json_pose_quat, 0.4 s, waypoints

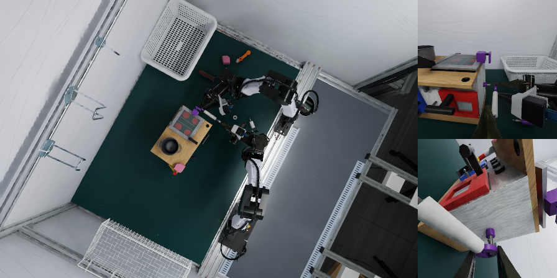R 405 -128 113, 35 93 -12, 48 -7 88, 27. L 279 -93 179, 100 -1 0, -1 -100 -2, 0. Camera 286 43 1378, 2 -4 -100, -89 -46 0
{"right": {"position": [0.405, -0.128, 0.113], "rotation": [0.042, -0.308, -0.682, -0.662], "gripper": 0.027}, "left": {"position": [0.279, -0.093, 0.179], "rotation": [0.001, -0.708, 0.010, -0.706], "gripper": 0.000}}

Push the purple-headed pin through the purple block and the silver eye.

{"right": {"position": [0.419, -0.125, 0.111], "rotation": [0.055, -0.309, -0.685, -0.658], "gripper": 0.000}}
